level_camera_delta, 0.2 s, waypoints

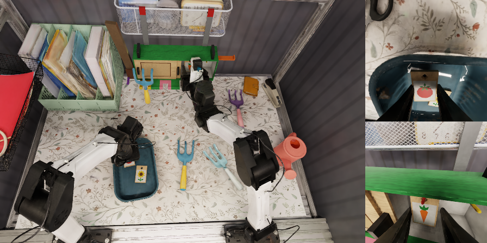R 69 668 595, -20 -1 98, 98 -1 19, 52. L -177 863 276, -3 100 8, 97 1 25, 43. Camera 908, 5 89 46, 100 -5 0

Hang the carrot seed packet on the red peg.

R498501490500499500506 L508453489501502499457
